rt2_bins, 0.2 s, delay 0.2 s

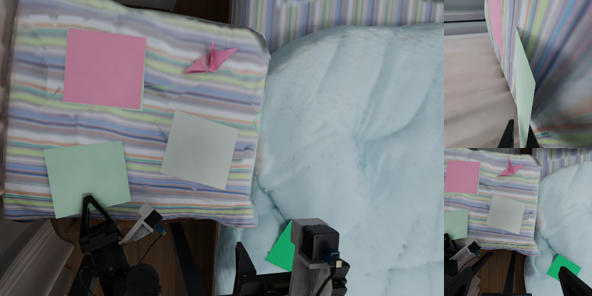R 278 -182 523, 45 1 -89, 0 -100 -1, 95. L 284 89 265, 86 35 -38, -39 -5 -92, 11. Camera 456 -5 929, -10 -24 -97, 3 -97 24

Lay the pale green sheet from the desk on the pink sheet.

0 128 128 128 128 128 128 0 138 127 147 129 128 126 255
